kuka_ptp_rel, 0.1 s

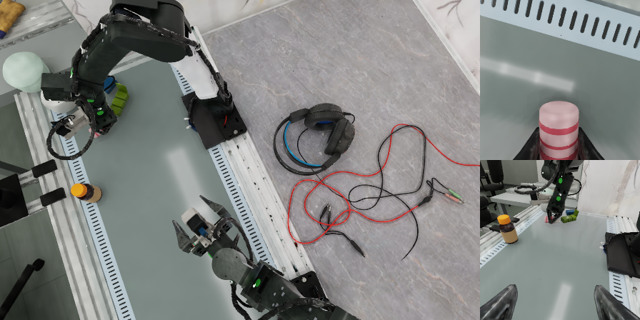R joints 126 87 23 50 14 3, -188 44 139, -32 92 -24, 94 34 1, 81. L joints 158 103 58 -29 -12 -33, -349 395 18, -31 -10 -95, -27 96 -2, 32. Camera -106 -60 876, 10 23 -97, 91 -41 0

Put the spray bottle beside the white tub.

R: GRIP(80.5)
L: PTP_REL {A1 0.18, A2 -0.26, A3 0.46, A4 -1.02, A5 0.07, A6 0.77}
L: GRIP(20.1)
